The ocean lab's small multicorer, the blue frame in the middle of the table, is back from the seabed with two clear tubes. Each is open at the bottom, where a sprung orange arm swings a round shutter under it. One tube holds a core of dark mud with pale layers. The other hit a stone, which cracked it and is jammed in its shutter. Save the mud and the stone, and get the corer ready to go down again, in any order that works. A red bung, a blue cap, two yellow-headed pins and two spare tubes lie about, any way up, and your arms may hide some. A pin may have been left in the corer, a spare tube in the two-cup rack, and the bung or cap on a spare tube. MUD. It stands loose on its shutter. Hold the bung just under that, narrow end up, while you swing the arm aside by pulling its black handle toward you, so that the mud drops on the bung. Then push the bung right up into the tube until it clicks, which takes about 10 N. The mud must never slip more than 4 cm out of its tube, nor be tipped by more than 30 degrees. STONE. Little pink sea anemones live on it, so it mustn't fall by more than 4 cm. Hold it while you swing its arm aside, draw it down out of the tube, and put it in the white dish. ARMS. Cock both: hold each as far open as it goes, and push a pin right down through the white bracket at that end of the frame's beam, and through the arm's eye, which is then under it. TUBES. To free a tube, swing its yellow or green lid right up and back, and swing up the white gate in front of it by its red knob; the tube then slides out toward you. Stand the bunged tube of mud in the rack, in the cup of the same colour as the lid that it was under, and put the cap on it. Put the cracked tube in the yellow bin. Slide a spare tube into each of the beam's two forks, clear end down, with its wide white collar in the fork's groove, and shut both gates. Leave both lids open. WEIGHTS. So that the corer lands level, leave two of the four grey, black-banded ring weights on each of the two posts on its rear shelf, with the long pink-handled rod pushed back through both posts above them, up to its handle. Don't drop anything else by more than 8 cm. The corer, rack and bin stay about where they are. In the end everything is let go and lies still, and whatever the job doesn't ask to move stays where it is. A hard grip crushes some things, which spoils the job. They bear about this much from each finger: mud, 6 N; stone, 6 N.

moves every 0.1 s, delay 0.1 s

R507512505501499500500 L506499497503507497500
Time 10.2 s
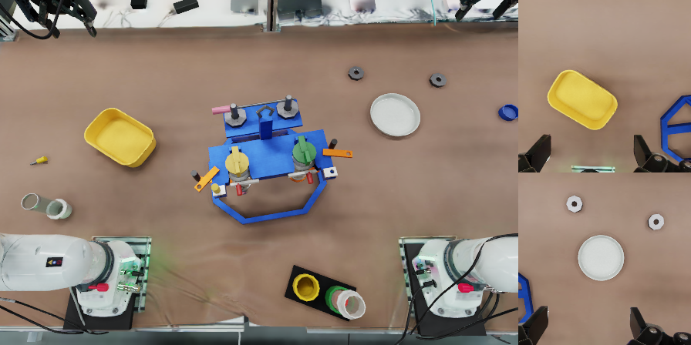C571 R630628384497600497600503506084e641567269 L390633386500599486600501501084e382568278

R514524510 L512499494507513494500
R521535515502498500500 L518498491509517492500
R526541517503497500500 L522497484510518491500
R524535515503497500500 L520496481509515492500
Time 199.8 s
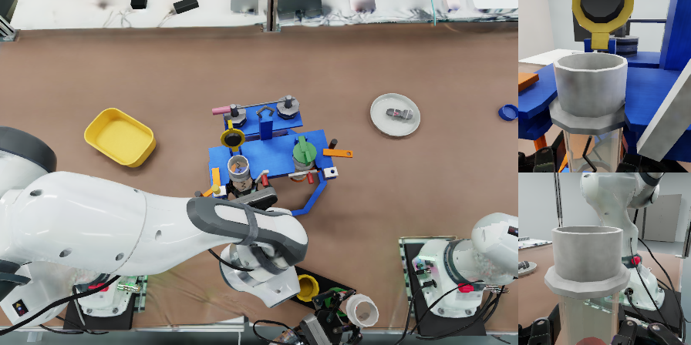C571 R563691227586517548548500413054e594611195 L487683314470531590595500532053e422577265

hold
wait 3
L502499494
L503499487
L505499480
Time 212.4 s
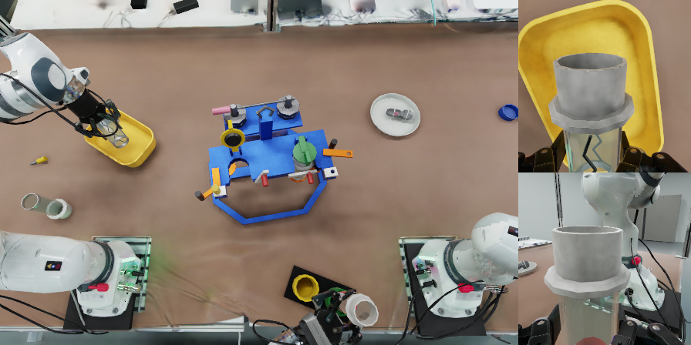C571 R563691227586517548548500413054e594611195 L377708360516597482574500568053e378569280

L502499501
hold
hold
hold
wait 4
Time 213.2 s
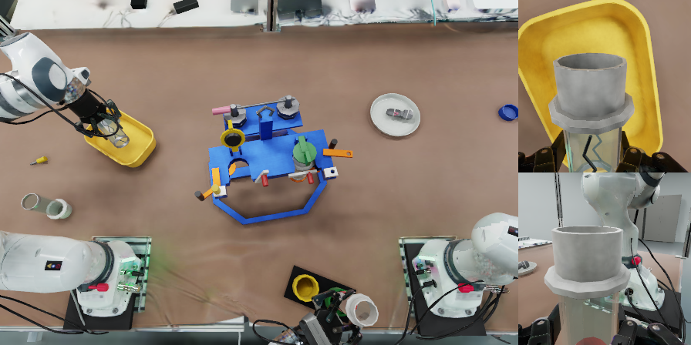C571 R563691227586517548548500413054e594611195 L377708360516597482574500567053e379569280

R489494508500495498490 L500508501
R478487516499489497490 L500516501
R478487516500490497490 L500517500
R473486519499488496490 L499522498
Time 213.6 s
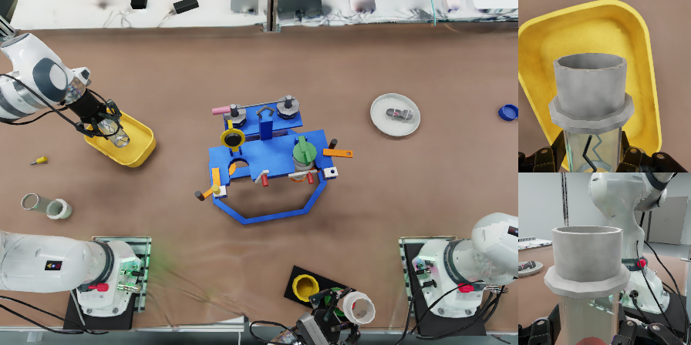C571 R559689229583516553554498416054e593611195 L377710361516597483573500568053e379569282

R468485523499486496490e491496511 L499525498
R467486525499486496490e490494513 L499523498
R464488527498485497490 L499525498
R462489528497484499490 L500525497
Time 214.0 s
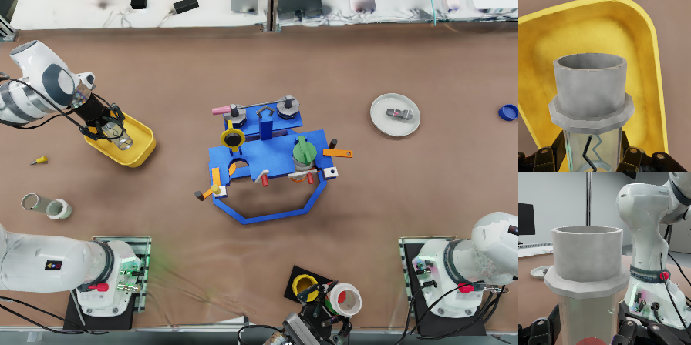C571 R551684236576512564564496424054e592611196 L377716361516597482573500568053e379571286

R461488529496482499490 L500525497
R461489529496481500490 L500525497
R461490530495481501490e501475518 L499523497
R462491530495481502490e501471520 L499522498
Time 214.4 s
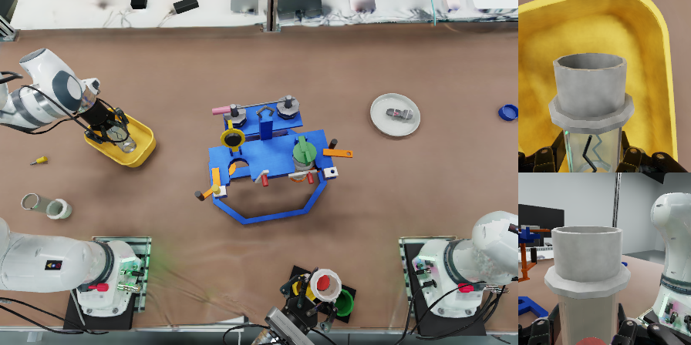C571 R539681245564511576577495436054e591611198 L377723361516597482573500568053e380573291

R464494532494481503490 L499519498
R465497534494481504490 L499517498
R468498533494481504490 L499514499
R469501532495480504490 L499510499
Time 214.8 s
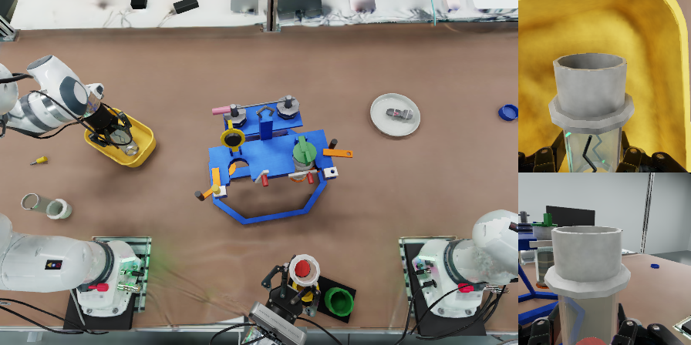C571 R526679254549514586587497451054e591607201 L377728361516597482573500568053e380575294

R469503532495480504490 L499506500
R471504529495481504490e507470521 L500503500
R470505530496480504490e507470522 L500502501
R468506530496479504490
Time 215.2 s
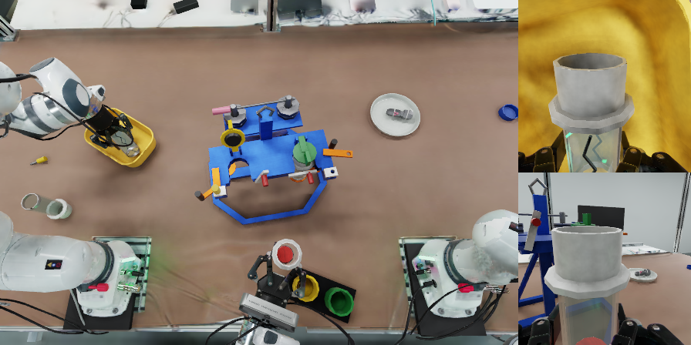C571 R515679263531515594595499469054e592603203 L377729360516597482573500568053e380576295

R473508525496481504490
R472509524496480504490
R470508524496479504490
R477507518496482504490
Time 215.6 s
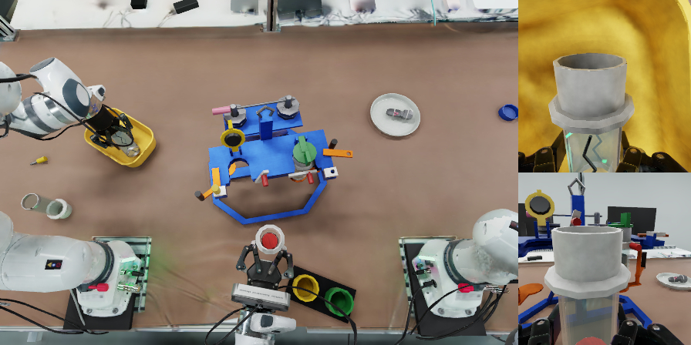C571 R505680272512514598599499488054e592600206 L377729360516597482573500568053e380576295

R478506518496483503490
R477505517496482502490
R483505512495486502490
R486505513495487501490
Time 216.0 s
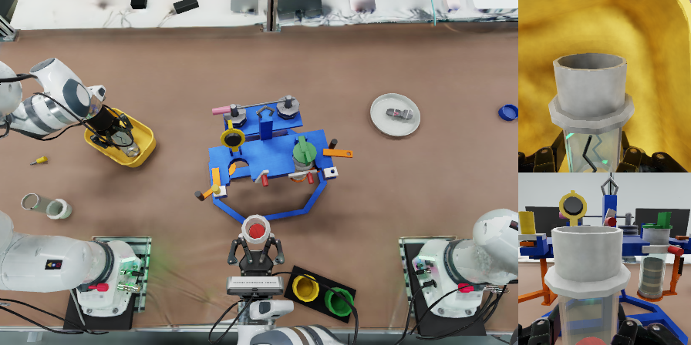C571 R496681278497513599600499503054e593598208 L377729360516597482574500568053e380576296

R487504512495488501490
R489504510495489501490
R493505511494492502490
R497505511494494502490
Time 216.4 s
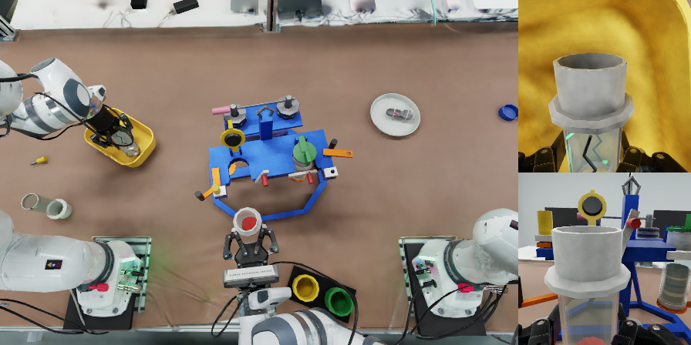C571 R492681282489513599599497512054e592597209 L377729361516597482574500568053e380576296

R499505510494496502490
R501505506494496502490
R501505504494497502490e503484517
R501505504494497503490
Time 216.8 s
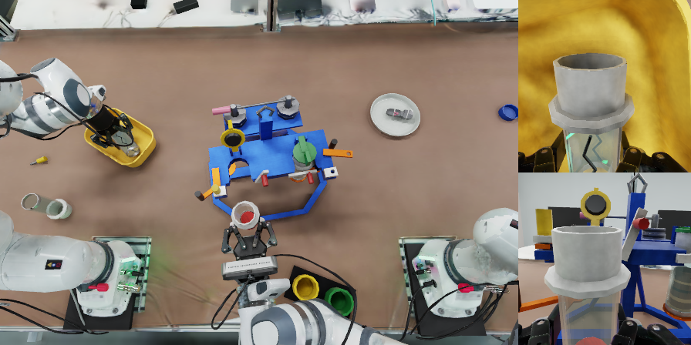C571 R491681286488512598599497513054e592596211 L377729361516597482574500568053e380576296

R501505505494497503490
R501505505494497503490
R501506503493497503490
R502506500493497502490
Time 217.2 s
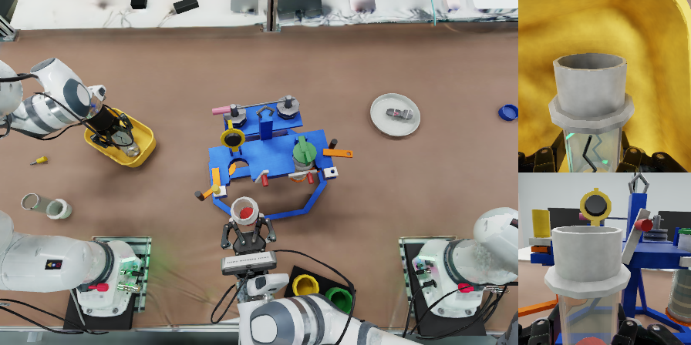C571 R491680288488512599599497512054e591596212 L377729361516597482574500568053e380576296

R502506498493496502490
R502506496494496502490
R503506496494497502490
R503506496494497503490
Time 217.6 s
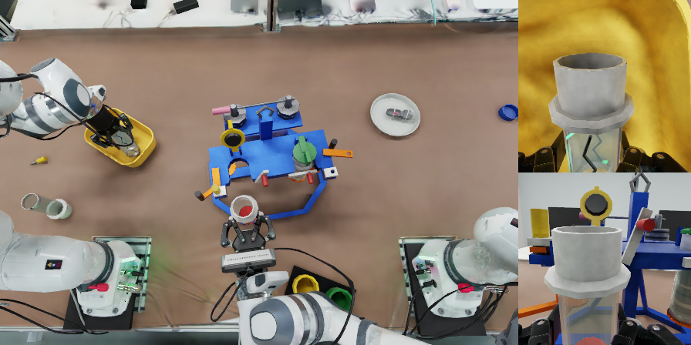C571 R491681289488513598599497513054e591596212 L377729361516597482574500568053e380576296

R503506495494497503490
R503506495494497503490
R503506495494497502490
R503506495494497502490
R503506495494497502490
R503506496494497502490
R503506496494497502490
R503504496494498502490
R502503497495498503490
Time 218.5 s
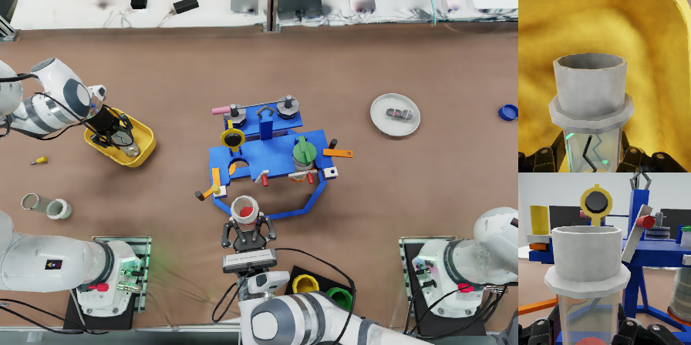C571 R491681288487514598599497514054e591595213 L377729361516597482574500568053e380576296

R501503497495498503490
R501503497495498502490
R501503497495498502490
R501503497496498502490
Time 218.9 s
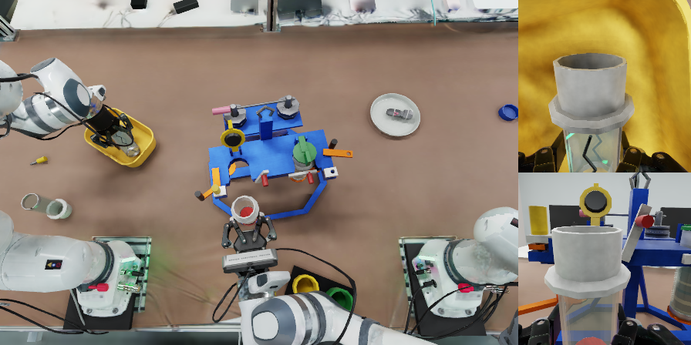C571 R491681288487514598599497514054e591595213 L377729361516597482574500568053e380576296

R502503498496498502490
R502503498496498502490
R502503498496498502490
R501503497496498502490
R501502497495498502490
R501502498496499502490
R501501498496499501490
R501502498497499501490
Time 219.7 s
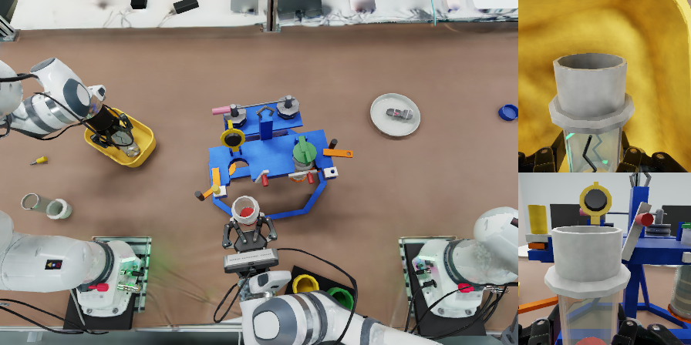C571 R491681288486515598599498514054e592594214 L377729361516597482574500568053e380576296

R501502498497499501490
R501502498497499501490
R501502498497499501490
R499503509497499501490 L500500499500501500518
R496503520497499501490 L500500499500501500519
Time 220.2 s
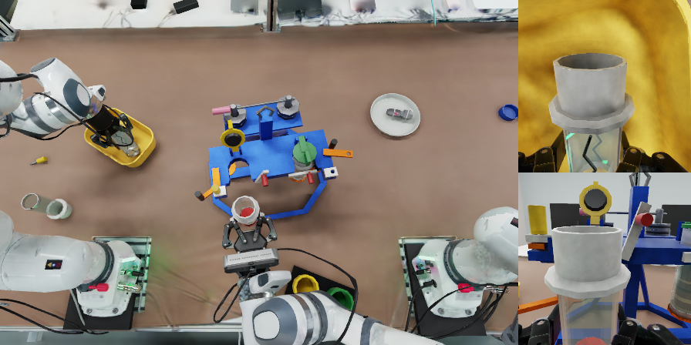C571 R491682288486516598599499515054e591594215 L377729361516597482574500568053e380576296

R495503528 L500499499500501500519
R495503532498501500490 L500500499500501500513
R496501526
R496500519
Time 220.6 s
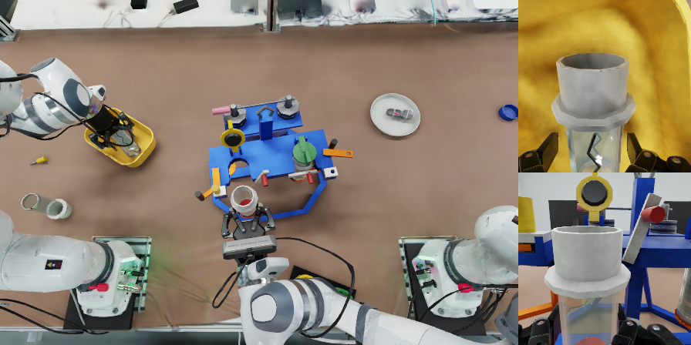C571 R490683297487518598599499514054e590594217 L377729361516597482574500567072e380576296

R495499509
R495499502
R495498499 L500489499
R495498499 L500478499
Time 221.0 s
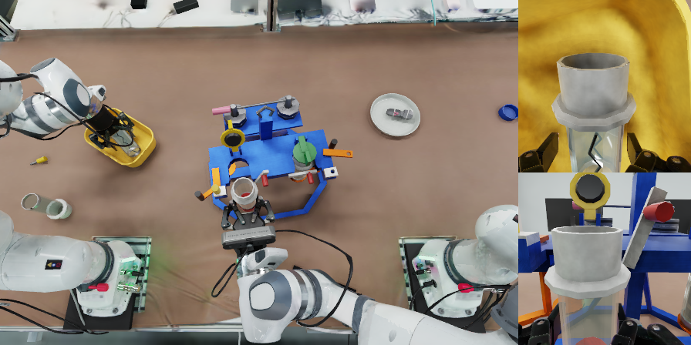C571 R490683300487518598599499513054e589594219 L377729361516597482574500567072e380575295

R495498499 L500467499
R495498499 L499460500
R495498499 L498459499
R496498499 L496463498
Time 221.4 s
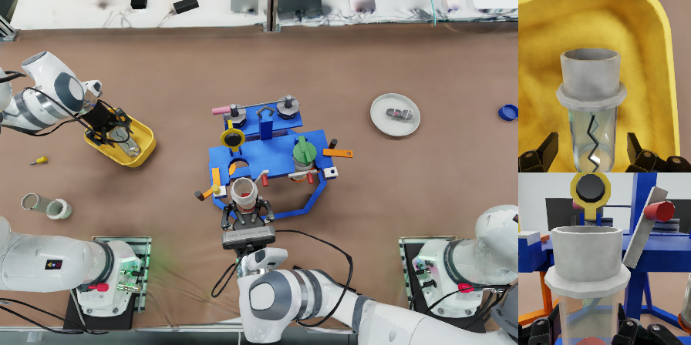C571 R490683300487518597599499514054e589594219 L378720361519597482575497567072e379573290

R496498500 L496473497500499504500
R497498500 L496480496499499504500
R498498500 L496485495499499504500
R498499499 L496487494498499504500
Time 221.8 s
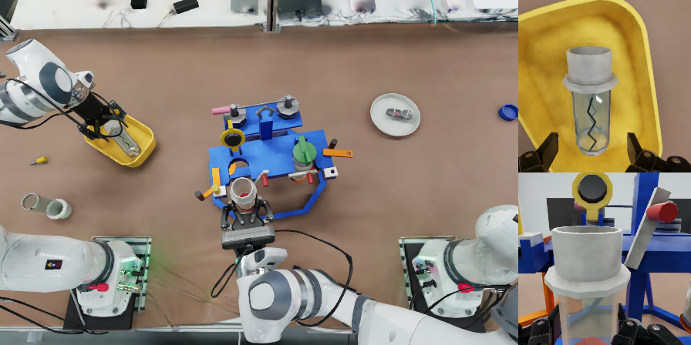C571 R490683300487518597599499514054e589593219 L378713362520597483574496567072e379570284

R498499499 L495489495499499504500
R498499499 L495489496499500504500
R498499499 L495489496499500505500
R498499499 L495489496499500505500
